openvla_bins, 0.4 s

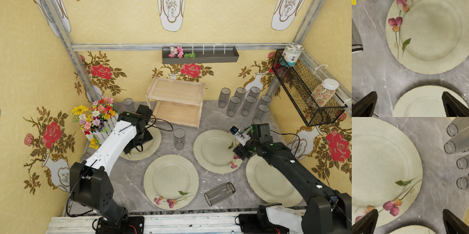R 323 131 870, -11 4 99, 68 -73 11, 90. L -188 129 828, -22 45 86, 79 -43 43, 90. Camera 887, -1 -64 -77

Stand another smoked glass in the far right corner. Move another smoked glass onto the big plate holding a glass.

102 154 104 103 116 78 254 93 142 125 136 115 119 254
